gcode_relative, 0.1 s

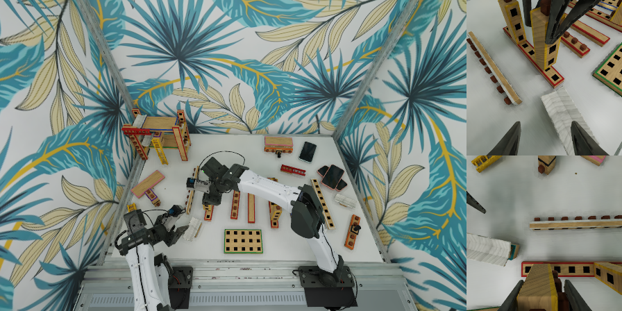R 271 166 127, 6 51 -86, 99 -11 0, 42. L 174 254 106, 57 -55 -61, -70 -71 -1, 53. Camera -114 65 896, 62 -2 -78, -1 -100 2

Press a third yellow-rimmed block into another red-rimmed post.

T1 G91 G1 X-0.3 Y-0.6 Z-0.7 A-0.1 B0.2 C-0.1 S0.0
T2 G91 G1 X0.0 Y0.0 Z0.0 A0.0 B0.0 C0.0 S53.6
